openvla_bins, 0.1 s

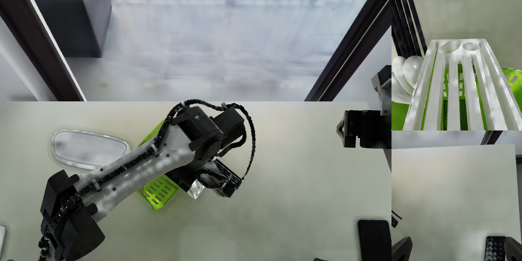R 341 -1 609, -1 -2 100, 100 3 1, 94. L -18 92 742, -13 34 93, -60 72 -34, 75. Camera 848, 3 -47 -88

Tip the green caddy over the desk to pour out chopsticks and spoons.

128 128 128 128 128 128 255 130 132 136 130 128 131 150
